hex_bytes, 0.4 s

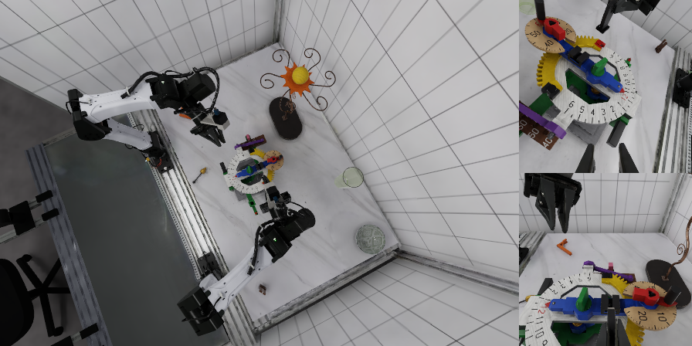R 22 728 97, -36 23 90, 93 -3 38, 6. L -141 728 241, 53 55 -64, -56 -34 -76, 19. Camera 976, 0 98 17, 100 0 0

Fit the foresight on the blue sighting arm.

74E8108B58087DC847FFF7966486DC90E81460ECD9
